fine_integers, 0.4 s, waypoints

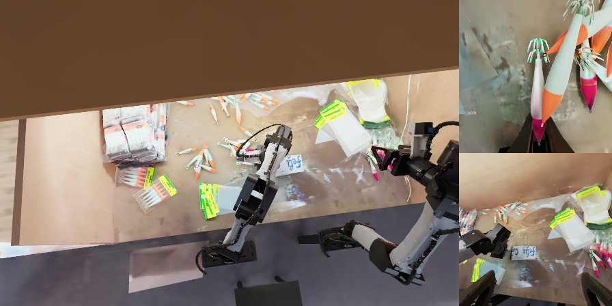R 232 -254 414, 72 20 -66, 1 -96 -28, 93. L 332 76 32, 6 31 -95, 99 -16 1, 14. Camera 37 226 1239, 28 -4 -96, -13 -99 0
23241,-25370,41373,-26392,1529,-11256,9312,33158,7559,3224,-22205,-18989,-3632,1403

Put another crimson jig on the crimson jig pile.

23259,-25345,41387,-26376,1509,-11259,9320,31707,7036,4080,-22020,-19246,-3244,0
